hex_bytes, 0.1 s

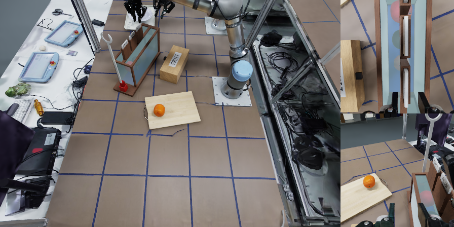R -44 625 1002, -34 50 -80, -92 0 39, 35. L -174 657 1002, 0 100 -1, -93 0 38, 29. Camera 1017, 3 87 49, 100 -4 0

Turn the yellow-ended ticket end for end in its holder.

8008008008008008009B78077FC846800800800A99
